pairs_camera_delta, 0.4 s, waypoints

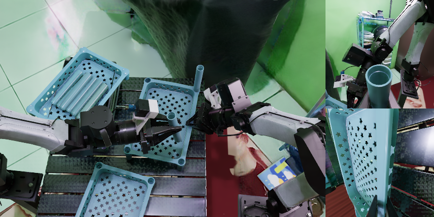R 85 47 1021, -71 17 69, 67 48 57, 11. L 32 41 810, 99 -14 7, 15 84 -51, 19. Camera 988, 0 -47 -88

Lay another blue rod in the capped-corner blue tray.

R: position x=+14 y=+24 z=+11 rotation rx=-4.6 ry=+4.3 rz=-1.6 grip=-11 | L: position x=-102 y=-48 z=+50 rotation rx=-17.0 ry=-29.6 rz=+3.3 grip=-19
